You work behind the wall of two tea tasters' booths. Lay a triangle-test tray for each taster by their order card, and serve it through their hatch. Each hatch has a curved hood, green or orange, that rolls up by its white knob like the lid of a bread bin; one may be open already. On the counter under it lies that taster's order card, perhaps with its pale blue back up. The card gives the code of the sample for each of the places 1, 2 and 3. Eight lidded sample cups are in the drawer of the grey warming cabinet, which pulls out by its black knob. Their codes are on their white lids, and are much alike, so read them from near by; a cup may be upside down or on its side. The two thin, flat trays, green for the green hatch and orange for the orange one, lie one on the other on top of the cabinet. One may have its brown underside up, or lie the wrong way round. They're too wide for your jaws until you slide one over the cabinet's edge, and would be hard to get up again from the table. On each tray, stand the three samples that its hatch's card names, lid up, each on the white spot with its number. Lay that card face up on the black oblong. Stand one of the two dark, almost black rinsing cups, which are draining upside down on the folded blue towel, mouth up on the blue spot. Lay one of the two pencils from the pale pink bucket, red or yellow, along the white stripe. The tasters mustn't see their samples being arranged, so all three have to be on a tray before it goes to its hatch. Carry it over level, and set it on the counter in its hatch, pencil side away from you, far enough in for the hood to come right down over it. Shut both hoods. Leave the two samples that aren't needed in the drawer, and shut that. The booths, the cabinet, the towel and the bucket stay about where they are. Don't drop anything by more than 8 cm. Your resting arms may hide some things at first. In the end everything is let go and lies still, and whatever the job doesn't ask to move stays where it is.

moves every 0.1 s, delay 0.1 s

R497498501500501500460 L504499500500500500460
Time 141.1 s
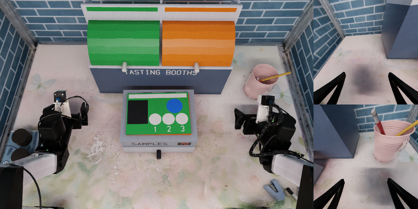C563 R581700343491551586599508506094 L419691347491537592599511505094

R494496501500502500460 L508498500499499499460
R489492502500504499465 L516494501499499499466
R484487504501505499485 L521489502499498498485
R481481505502506498492 L524480506502498498492
R481477507503507498500 L525477507503497498500
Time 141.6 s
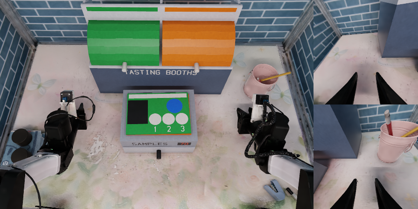C563 R576699343491551586600507506040 L426691347494539592599511502041

R480474509504508498500 L526476507502497498500
R480471510505508498500 L527476506502497498500
R479470510505508498500 L528474506503497498500
R480469510505508497500 L528474506503497498500
R479468510505508497500 L529475506503497498500
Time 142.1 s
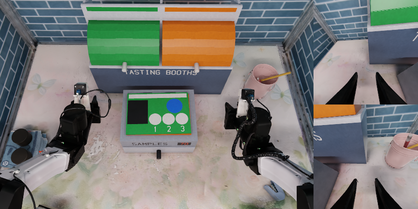C563 R564691346495548588600503504040 L440682350497536593600509500040

R479468509505508498500 L528473507503497498500
R477466509506507498500 L531471508503498497500
R475464509507506498500 L533471508503498497500
R472463510507506499500 L535473508503499497500
R471463510507506499500 L536477508502499498500
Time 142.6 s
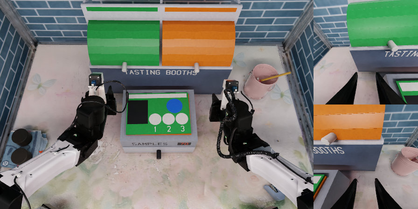C563 R552682349498543590600499503040 L453671352500531595600505498040

R471466510506506499500 L536479508501499498500
R470470510505506498500 L537477509502499498500
R478478508503506498500 L524484507
R486484507502506498500 L510493504
R494489505501506499500 L499502502499497501500
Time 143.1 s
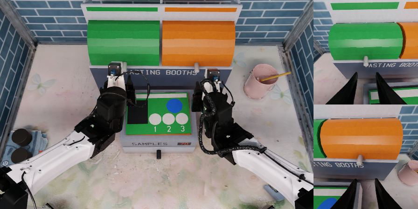C563 R536668353499534594600497502040 L471659355505525597600501494040

R496492504501505499500 L498503502499497501500
R495492504501504499500 L499502503
R494492504501504500500 L500501503
R495492504501503500500 L500500503
R495492504 L501499503
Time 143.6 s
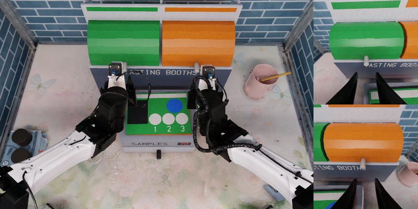C563 R534665354502533594600496499040 L471660355504526596600501496040

R495492504 L501499502
R496493504 L501499502
R497495503 L501500502
R499496502 L501500502
R499497502
